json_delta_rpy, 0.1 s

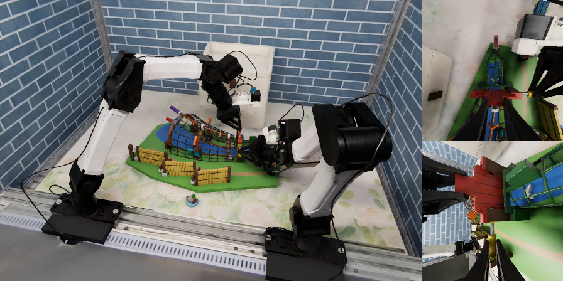R 256 -112 95, 39 81 -43, 7 -49 -87, 11. L 344 -83 141, 8 -49 -87, -99 -15 0, 26. Camera -467 -153 704, 77 15 -62, 20 -98 0

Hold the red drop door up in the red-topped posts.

{"right": {"position": {"x": 2.4, "y": 0.2, "z": -0.1}, "grip": 0.00}, "left": {"grip": 0.26}}
